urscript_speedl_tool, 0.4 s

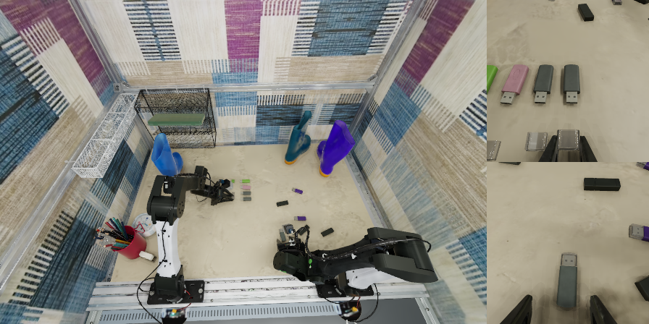R 159 871 293, -17 61 78, 97 -1 22, 50. L -73 878 503, 86 51 2, 3 -1 -100, 17. Camera 896, -1 77 64, 100 1 0

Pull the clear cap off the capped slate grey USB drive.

speedl(in_tool([-0.027, 0.000, 0.050, -0.04, 0.01, 0.03]), a=5) # right
rq_move(118) # right
speedl(in_tool([-0.008, 0.006, 0.004, 0.00, -0.01, -0.02]), a=5) # left
rq_move(233) # left
